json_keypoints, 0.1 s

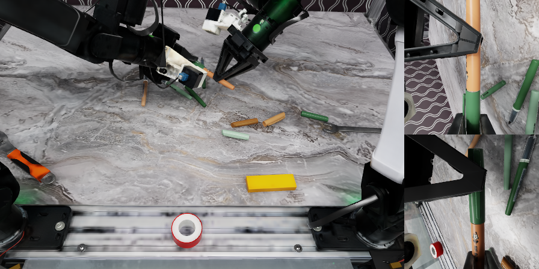R 283 -55 99, -29 64 -71, 56 -49 -67, 10. L 326 9 100, 45 -71 -55, -41 38 -83, 15. Camera -195 -3 489, 64 -3 -77, -1 -100 3
{"right": {"points": [318.0, -132.3, 183.9, 274.7, -48.1, 108.7, 291.5, -62.6, 88.7]}, "left": {"points": [271.9, 94.0, 166.0, 318.8, 15.9, 85.9, 333.0, 2.5, 114.9]}}

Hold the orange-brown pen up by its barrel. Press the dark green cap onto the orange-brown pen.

{"right": {"points": [323.5, -128.7, 187.3, 286.6, -44.5, 109.5, 298.5, -53.8, 96.4]}, "left": {"points": [265.7, 87.8, 166.3, 309.6, 2.9, 93.1, 317.5, -4.9, 109.7]}}
